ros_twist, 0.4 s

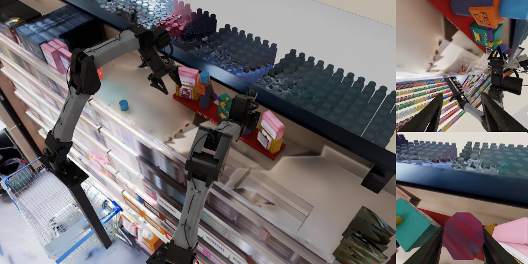R 608 -123 130, 84 20 -50, 23 -97 1, 61. L 458 141 216, 6 -66 -75, 50 -63 59, 66. Camera -190 -532 1023, 50 42 -75, 64 -77 0

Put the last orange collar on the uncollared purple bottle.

right_twist: {linear: {x: -0.100, y: -0.015, z: 0.090}, angular: {x: 0.02, y: 0.04, z: -0.03}}
right_gripper: {position: 0.061}
left_twist: {linear: {x: 0.000, y: 0.000, z: 0.000}, angular: {x: 0.00, y: 0.00, z: 0.00}}
left_gripper: {position: 0.066}
